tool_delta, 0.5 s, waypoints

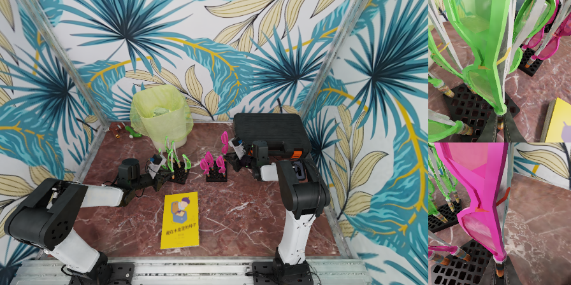R 68 723 487, -78 38 50, 59 15 80, 9. L -181 720 392, 75 41 52, 62 -15 -77, 10. Camera 793, 1 79 62, 100 -1 0

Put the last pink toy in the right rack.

R479500505501499500491 L484497507501499501490
